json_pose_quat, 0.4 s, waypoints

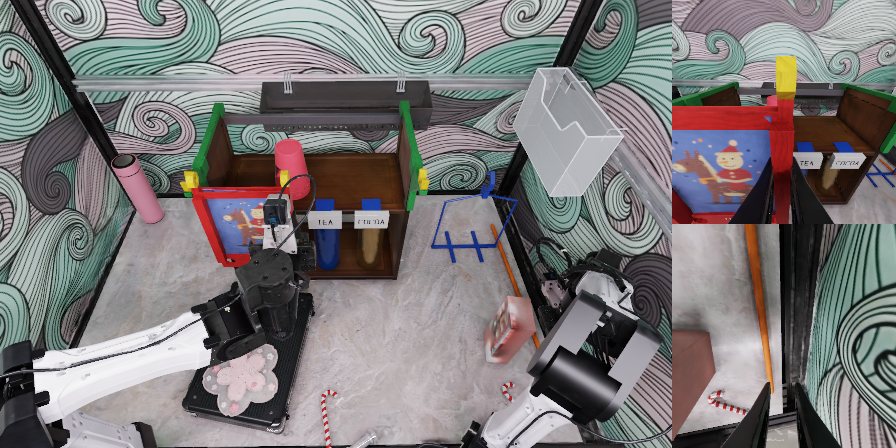R 234 -531 79, 1 -17 -99, -1 -99 17, 26. L 321 31 373, 100 -1 -1, -1 -100 1, 17. Camera -127 -54 880, 65 0 -76, -1 -100 -1
{"right": {"position": [0.234, -0.531, 0.079], "rotation": [0.084, 0.996, -0.007, 0.004], "gripper": 0.026}, "left": {"position": [0.321, 0.031, 0.373], "rotation": [0.007, 0.712, -0.002, 0.703], "gripper": 0.017}}

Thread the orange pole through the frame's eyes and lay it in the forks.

{"right": {"position": [0.238, -0.520, 0.032], "rotation": [0.034, 0.999, -0.003, 0.005], "gripper": 0.027}, "left": {"position": [0.321, 0.031, 0.372], "rotation": [0.005, 0.712, -0.002, 0.702], "gripper": 0.000}}
